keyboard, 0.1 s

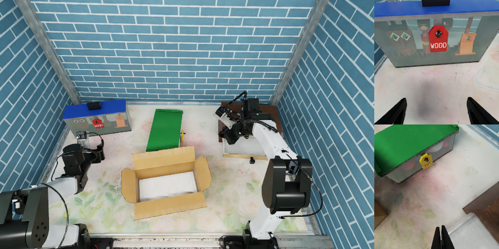R 163 710 536, -53 77 36, 62 6 78, 0. L -401 770 506, -11 41 90, 99 0 12, 75. Camera 875, 2 77 64, 100 -2 0

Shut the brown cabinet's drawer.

R> d8 f2 s6 e2
